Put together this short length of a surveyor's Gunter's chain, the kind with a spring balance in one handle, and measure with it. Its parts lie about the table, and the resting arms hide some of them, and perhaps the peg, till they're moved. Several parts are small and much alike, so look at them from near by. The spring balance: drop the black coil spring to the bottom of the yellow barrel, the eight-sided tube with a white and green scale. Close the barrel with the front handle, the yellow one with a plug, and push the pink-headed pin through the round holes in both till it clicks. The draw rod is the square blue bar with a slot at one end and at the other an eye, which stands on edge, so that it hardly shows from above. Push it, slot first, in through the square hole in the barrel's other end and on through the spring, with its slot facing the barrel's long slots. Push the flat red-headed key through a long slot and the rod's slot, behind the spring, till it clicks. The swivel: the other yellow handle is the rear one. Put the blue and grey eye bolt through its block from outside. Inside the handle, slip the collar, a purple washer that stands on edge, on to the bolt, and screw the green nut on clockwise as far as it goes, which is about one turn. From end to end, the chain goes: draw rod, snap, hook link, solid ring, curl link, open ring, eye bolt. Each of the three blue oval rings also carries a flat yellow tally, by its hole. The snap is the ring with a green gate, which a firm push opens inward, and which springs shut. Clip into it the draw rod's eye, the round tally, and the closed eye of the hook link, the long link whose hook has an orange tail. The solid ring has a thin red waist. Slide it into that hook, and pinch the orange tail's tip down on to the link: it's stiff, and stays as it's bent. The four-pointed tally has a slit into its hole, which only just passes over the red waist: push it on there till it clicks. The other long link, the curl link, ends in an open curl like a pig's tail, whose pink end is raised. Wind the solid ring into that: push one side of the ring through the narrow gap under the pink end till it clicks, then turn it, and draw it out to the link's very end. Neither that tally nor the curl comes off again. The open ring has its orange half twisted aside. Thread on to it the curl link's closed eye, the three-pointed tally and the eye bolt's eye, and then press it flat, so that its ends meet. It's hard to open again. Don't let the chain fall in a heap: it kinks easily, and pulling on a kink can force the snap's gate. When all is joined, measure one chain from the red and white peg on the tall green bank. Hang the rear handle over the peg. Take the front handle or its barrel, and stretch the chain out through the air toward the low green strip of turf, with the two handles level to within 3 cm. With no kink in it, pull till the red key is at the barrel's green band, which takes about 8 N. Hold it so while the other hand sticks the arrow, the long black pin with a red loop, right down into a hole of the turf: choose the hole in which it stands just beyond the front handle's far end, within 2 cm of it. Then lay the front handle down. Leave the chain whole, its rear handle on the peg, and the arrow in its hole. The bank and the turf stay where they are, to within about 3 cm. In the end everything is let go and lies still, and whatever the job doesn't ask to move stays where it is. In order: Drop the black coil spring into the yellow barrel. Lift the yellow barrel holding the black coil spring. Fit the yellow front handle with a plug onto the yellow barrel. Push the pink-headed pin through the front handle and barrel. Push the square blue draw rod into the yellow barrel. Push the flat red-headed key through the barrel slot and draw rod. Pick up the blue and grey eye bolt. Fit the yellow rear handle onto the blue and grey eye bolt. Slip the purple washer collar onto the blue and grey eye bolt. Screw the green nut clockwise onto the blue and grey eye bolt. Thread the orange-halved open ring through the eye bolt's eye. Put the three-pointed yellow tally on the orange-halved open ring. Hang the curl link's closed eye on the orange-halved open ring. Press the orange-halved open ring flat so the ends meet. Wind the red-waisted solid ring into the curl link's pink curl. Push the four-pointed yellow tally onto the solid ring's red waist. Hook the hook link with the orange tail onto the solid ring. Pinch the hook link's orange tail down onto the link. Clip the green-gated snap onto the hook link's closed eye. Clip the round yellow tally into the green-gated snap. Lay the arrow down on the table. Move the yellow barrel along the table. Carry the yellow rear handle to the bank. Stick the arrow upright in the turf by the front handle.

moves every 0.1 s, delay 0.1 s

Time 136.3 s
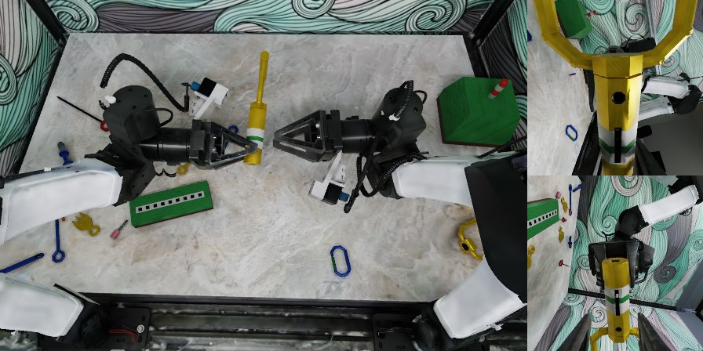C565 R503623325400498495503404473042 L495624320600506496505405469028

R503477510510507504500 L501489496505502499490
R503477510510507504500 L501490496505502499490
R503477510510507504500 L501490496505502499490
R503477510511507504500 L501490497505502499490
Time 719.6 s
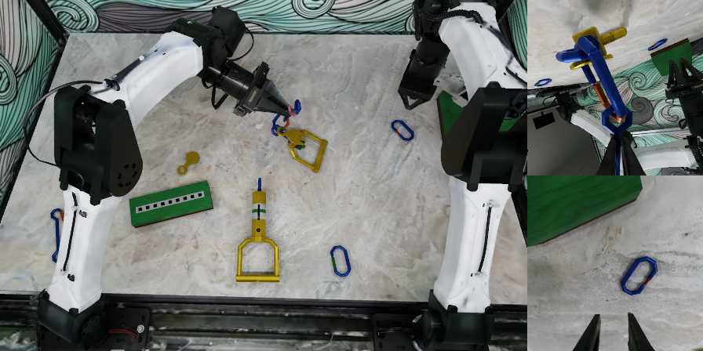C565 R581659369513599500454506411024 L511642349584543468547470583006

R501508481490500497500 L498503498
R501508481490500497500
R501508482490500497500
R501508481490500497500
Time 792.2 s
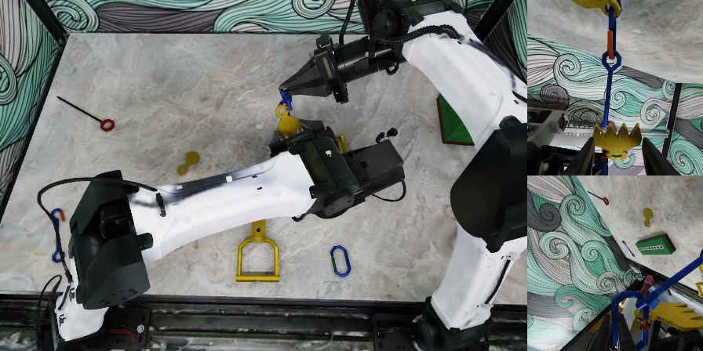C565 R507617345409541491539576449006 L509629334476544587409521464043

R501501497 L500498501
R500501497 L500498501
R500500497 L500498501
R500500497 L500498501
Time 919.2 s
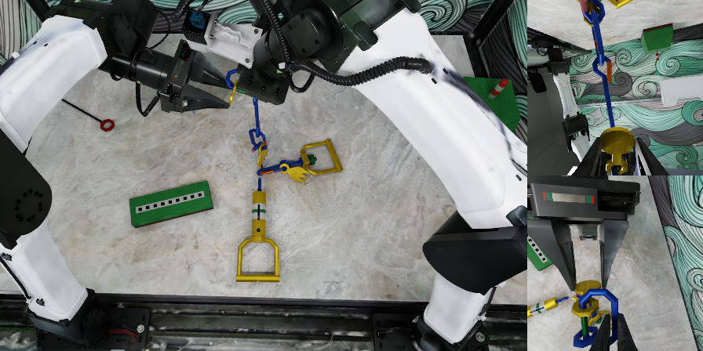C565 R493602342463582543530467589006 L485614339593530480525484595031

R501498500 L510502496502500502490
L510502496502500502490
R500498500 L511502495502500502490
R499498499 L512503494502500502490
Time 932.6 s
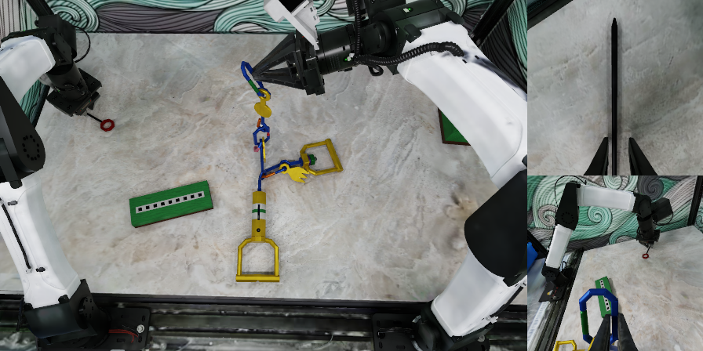C565 R495603342405532494503526597006 L387674376478597513552501586018

L499503498
L499503498
L500503498
L500502499
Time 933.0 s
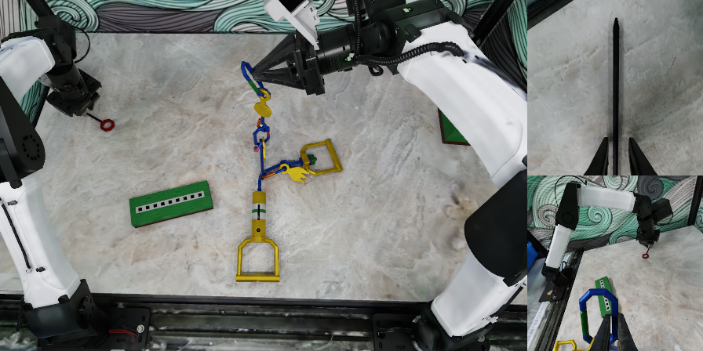C565 R495603342405532494503526597006 L387674376478597512551501586018

L500503499
L500503499
L500502499
L500502499
L500502499
L500502499
L500502499
L500502499
L500502499
L500502499
L500503499
L500503499
L500503499
L500502499
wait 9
L501500500500500500481
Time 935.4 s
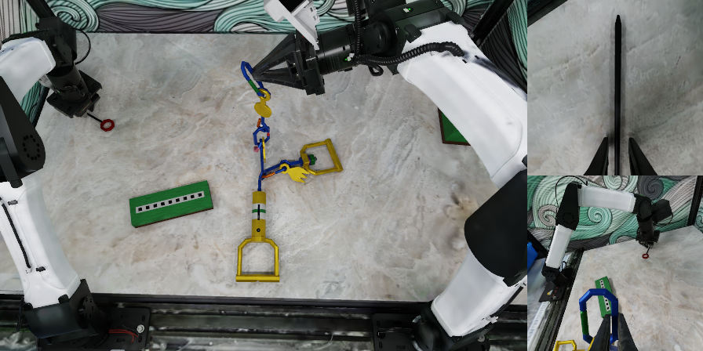C565 R495603342405532494503526597006 L386675376478597512551502586012

L501501500500500500481
L501500500500500499494
hold
hold
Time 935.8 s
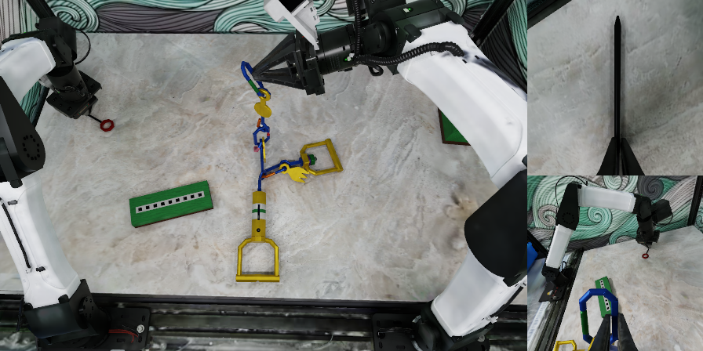C565 R495603342405532494503526597006 L386675376477597511551502586004

hold
L502491499
L502481497
L509465486500507499496
L515449477501513499496
L520443468502518499496
L523440469505521500496
L520449477507520500496
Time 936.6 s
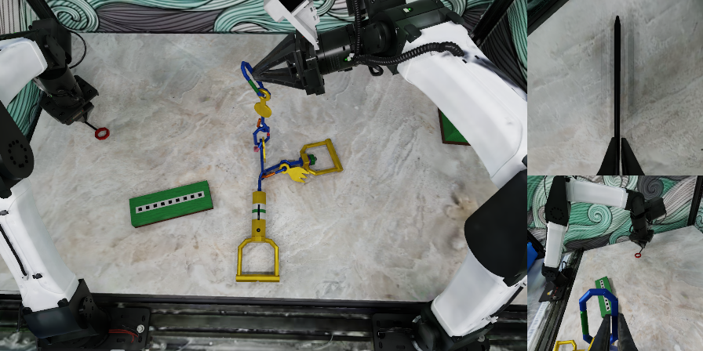C565 R495603342405532494503526597006 L389666364479597509561506579004

L523461478506521499496
L528469478505522499496
L529472479505521499496
L532470479506522499496
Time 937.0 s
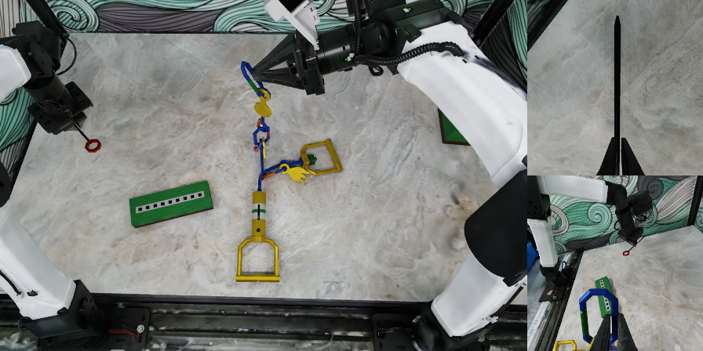C565 R495603342405532494503526597006 L394660353482598511575506566004

L533469480508522499496
L531472481508521499496
L533474481507521499496
L534476481507522499496
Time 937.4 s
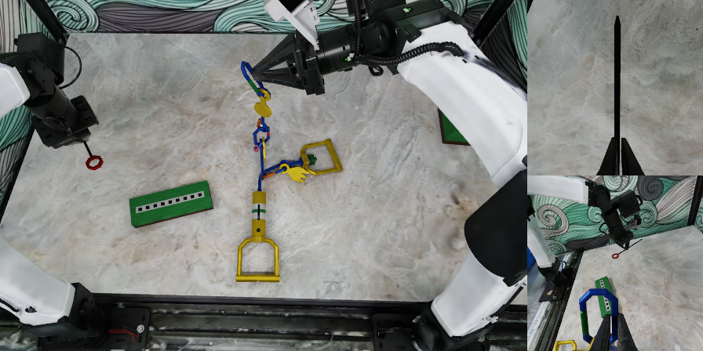C565 R495603342405532494503526597006 L402656344486598516586505550004

L534478482506520498496
L536478480506521498496
L537479479506521498496
L536481478505520498496
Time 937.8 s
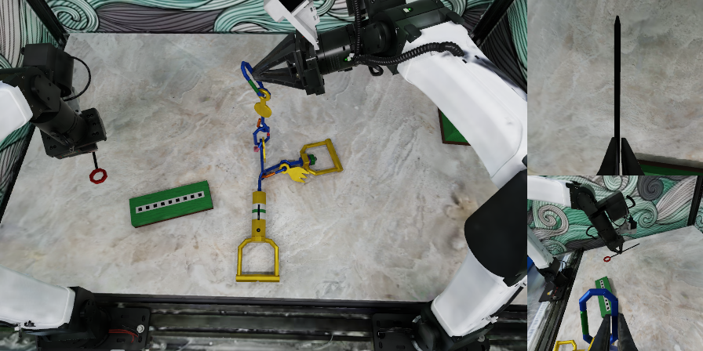C565 R495603342405532494503526597006 L412653335490598519595504530004

L538482478505520498496
L539483478504521497496
L537484478504519497496
L538485477503520497496
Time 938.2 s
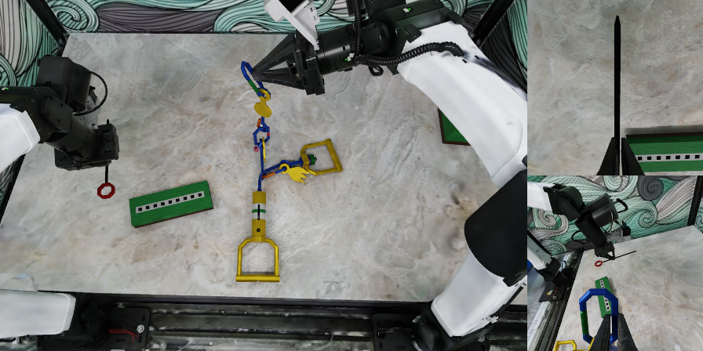C565 R495603342405532494503526597006 L421651329494597522599503513004

L540485476503520497496
L538486477503519497496
L540487477503519497496
L540487477503519497496
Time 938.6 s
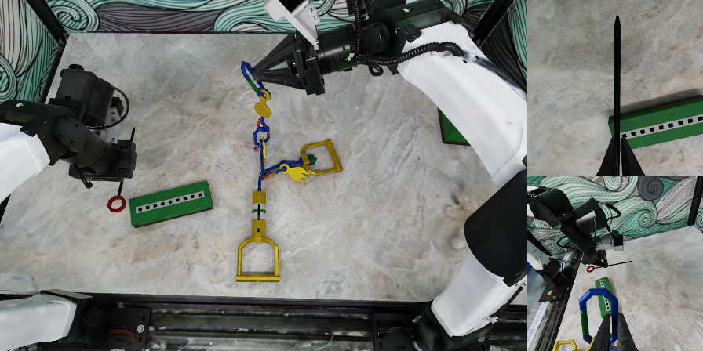C565 R495603342405532494503526597006 L433649321499597523600503491004

L538488478502518497496
L539488478502518497496
L540488478502518497496
L539489479502517497496
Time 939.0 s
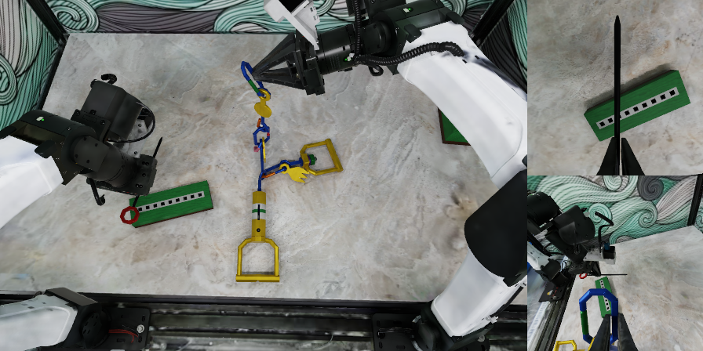C565 R495603342405532494503526597006 L445648314504598522596503471004

L539489479502517496496
L540489480502517496496
L538488482502516496496
L541487483502517496496
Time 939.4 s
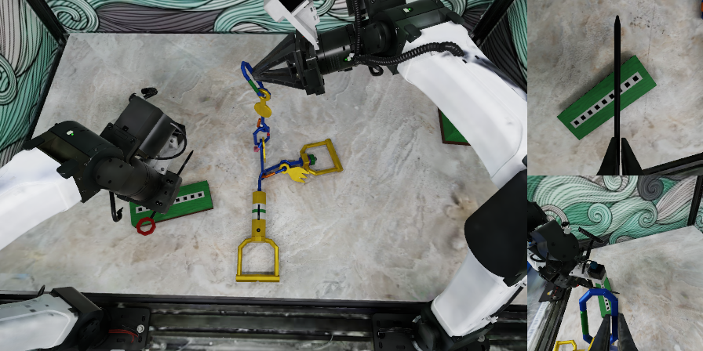C565 R495603342405532494503526597006 L455648309507598520589503455004

L544487485502517495496
L543486488502516495496
L545486490502517495496
L548486491503518494496
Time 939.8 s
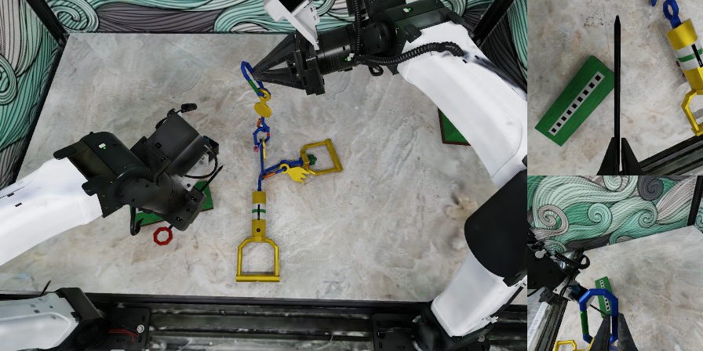C565 R495603342405532494503526597006 L467648303510598518579503439004

L547486491502517494496
L548486491502518494496
L550485492502519494496
L548485492502518494496
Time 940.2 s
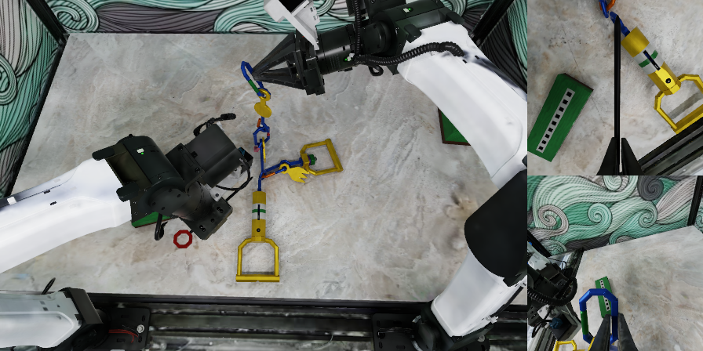C565 R495603342405532494503526597006 L477648300512598516568503427004

L550487492502519493496
L551487492501520493496
L549487493501519493496
L552488493501520493496
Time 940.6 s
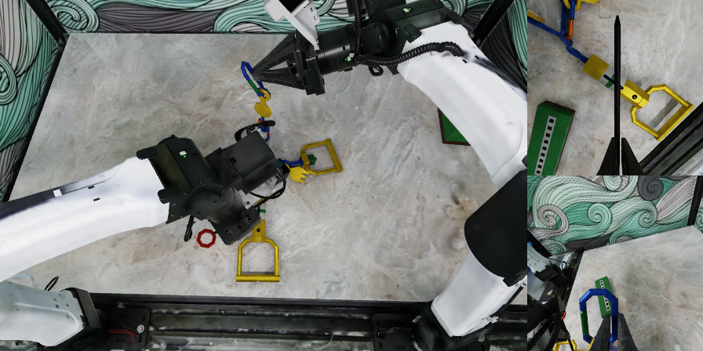C565 R495603342405532494503526597006 L490648298515598513554503416004

L553489492501521493496
L550489493501520494496
L551491493500520494496
L551492494500521494496
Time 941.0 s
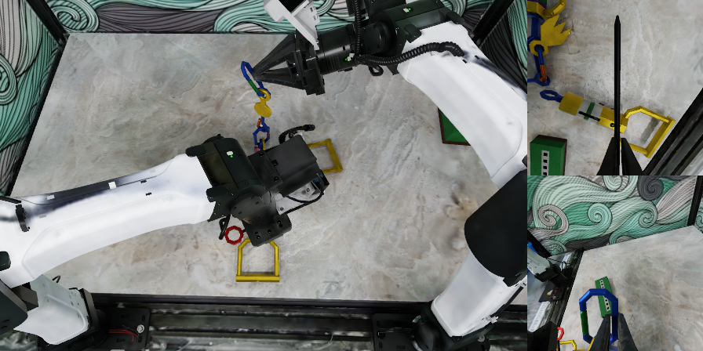C565 R495603342405532494503526597006 L505649298518598510535503407004

L547493494500520494496
L546497493499521495496
L547500494499522495496
L545500494499521495496
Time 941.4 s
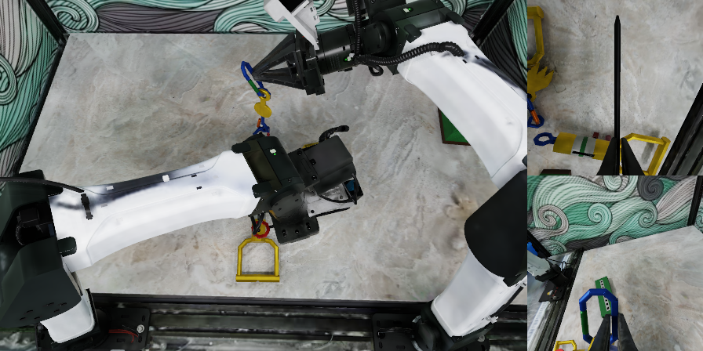C565 R495603342405532494503526597006 L518653299520598506518502402004

L541508494498521495496
L538513494498521495496
L535514495498520495496
L531515495499515494496
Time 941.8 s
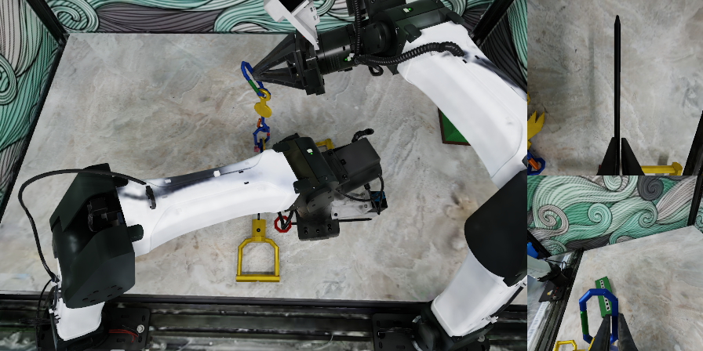C565 R495603342405532494503526597006 L526662299519598501501501400004

L526511495499510493496
L523507494499506493496
L521505494499504493496
L519505493499503494496
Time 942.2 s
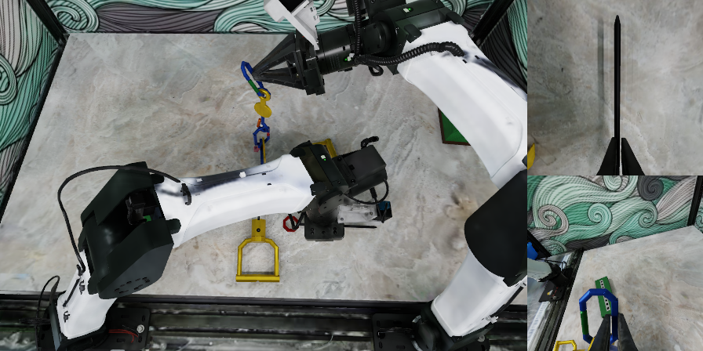C565 R495603342405532494503526597006 L529667300520598500497501400004

L516501492499503494496
L514500491499503494496
L512501491498503495496
L511502491498503496496
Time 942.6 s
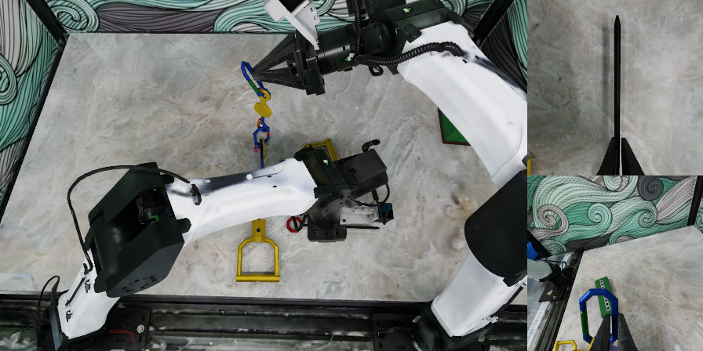C565 R495603342405532494503526597006 L530669300521598501496502400004

L511503491498503496496
L510504491498502496496
L509503491498502496496
L510500491498502496496
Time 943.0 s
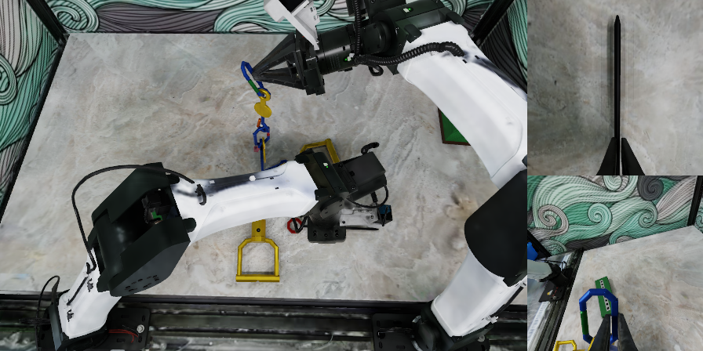C565 R495603342405532494503526597006 L530672300521598501496502400005

L510497491498502496496
L510495491498502496496
L510495491498502496496
L509495491498502496496
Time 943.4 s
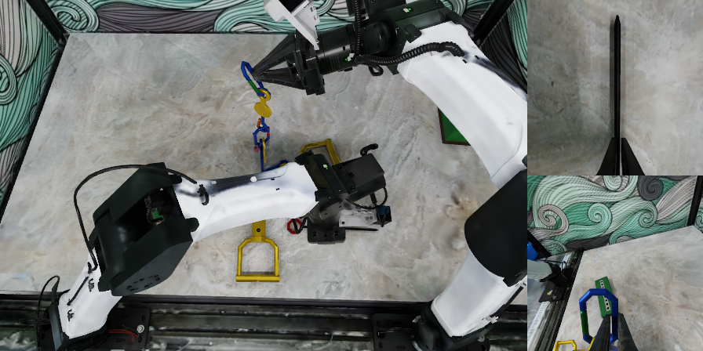C565 R495603342405532494503526597006 L531673301522598501496502400005

L509495491498502496496
L509495491498502496496
L509494491498502496496
L509494491498502496496
L508494490498502496496
L508494490498502496496
L508494490498502496496
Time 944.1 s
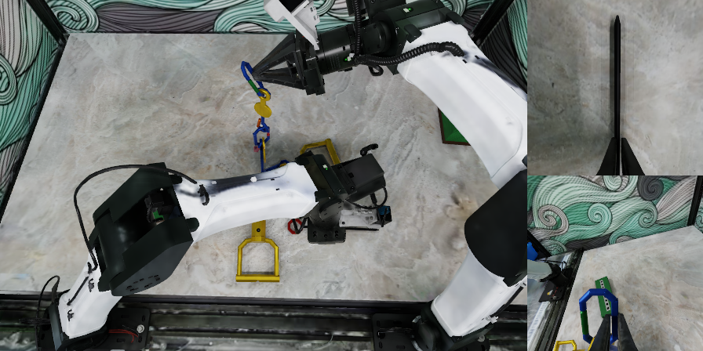C565 R495603342405532494503526597006 L530673300522598501496502400005

L510493491498502496496
L510492491498502496496
L510492491498502496496
L508494492498502496496
L507496493498502496496
L505498495498501496496
L504499497498501496496
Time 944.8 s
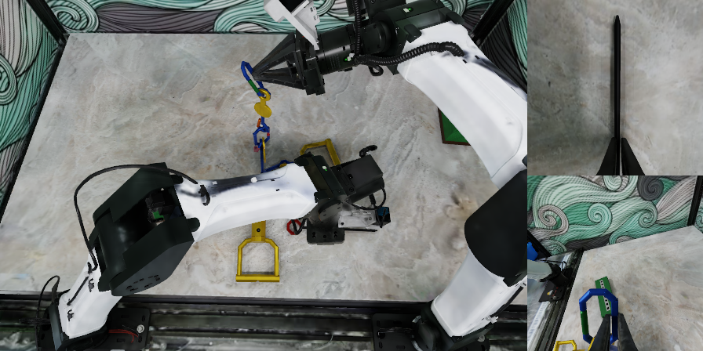C565 R495603342405532494503526597006 L530674300522598501496502400005

L504498497498501497496
L501500496498501498496
L499501497497501498496
L499501496497501498496
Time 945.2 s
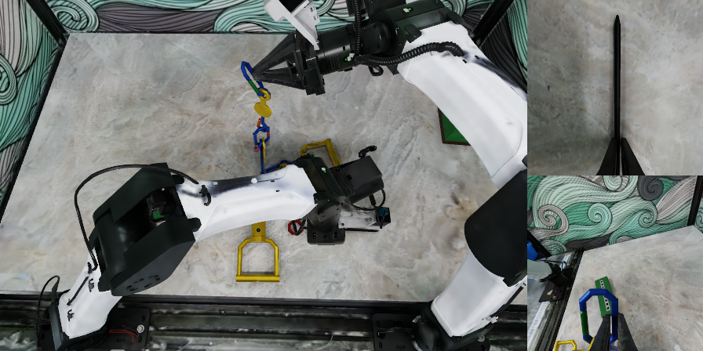C565 R495603342405532494503526597006 L531675301524597501495502400005

L498500496
L497499495
L497499495
L497499495
L497499495
L497499495
L497499495
L497499495
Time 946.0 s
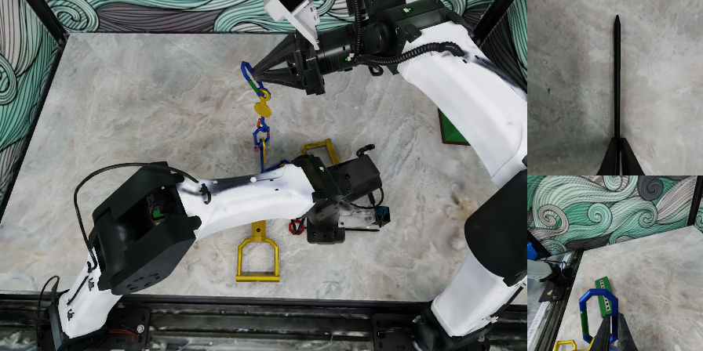C565 R495603342405532494503526597006 L532675301525597500495501400005

L497499495
L498499496
L498499496
L498499496
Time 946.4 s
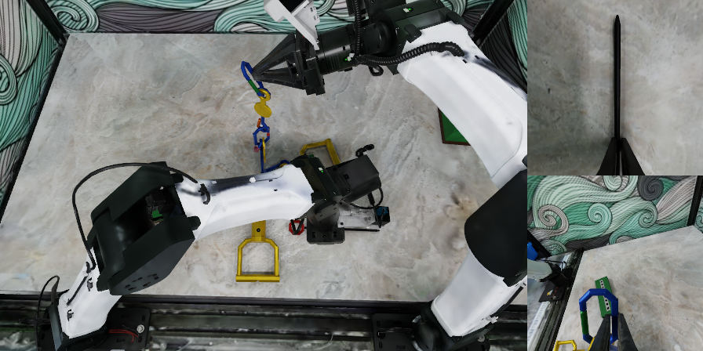C565 R495603342405532494503526597006 L532675301526597500495502400005

L499499496
L499499497
L499499497
L499499497
L499499497
L499499497
L499499497
L499499497
L499499497
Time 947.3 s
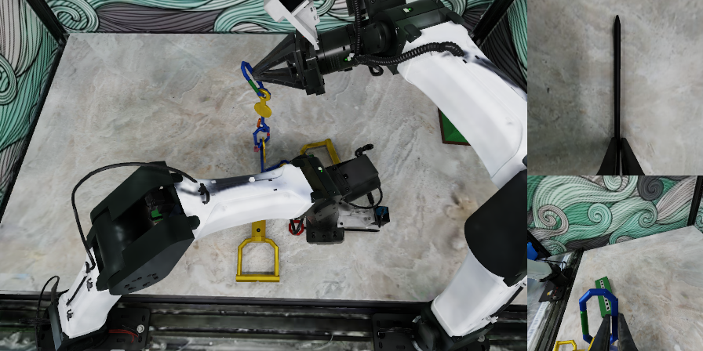C565 R495603342405532494503526597006 L531675301526597500495501400005

L499499497500500501540
L499499498500500501540
L500499500501499501527
L501500505503499500500
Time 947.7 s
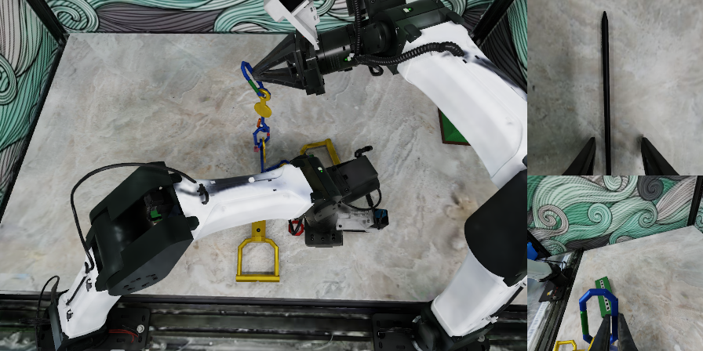C565 R495603342405532494503526597006 L531675298525597495494497400043

L502500507504499500500
L503500507504499500500
L502500507504499500500
L502489507504499500500
L502478507504499500500
L501461507505496501500
L502445508507493500500
